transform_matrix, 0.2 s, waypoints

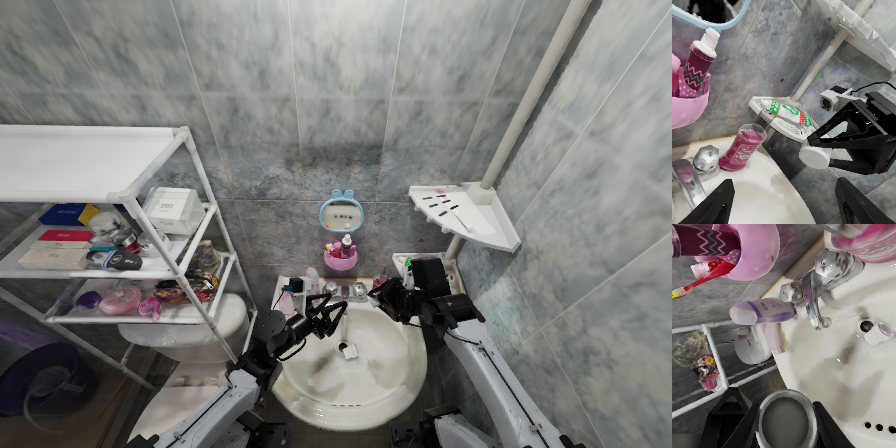R 276 -95 228, 46 57 -68, -37 -58 -73, 38. L 263 16 238, 62 -78 -3, -64 -53 55, 72. Camera -79 28 867, 71 -2 -71, -1 -100 2
right matrix: 0.811 -0.366 0.456 0.276 -0.582 -0.581 0.569 -0.095 0.057 -0.727 -0.684 0.228; gripper: 0.038
left matrix: 0.448 -0.642 0.622 0.263 0.323 -0.532 -0.783 0.016 0.834 0.551 -0.031 0.238; gripper: 0.072

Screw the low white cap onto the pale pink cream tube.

right matrix: 0.831 -0.398 0.389 0.270 -0.551 -0.492 0.675 -0.080 -0.077 -0.775 -0.627 0.253; gripper: 0.000
left matrix: 0.409 -0.728 0.550 0.252 0.381 -0.411 -0.828 0.006 0.829 0.549 0.110 0.257
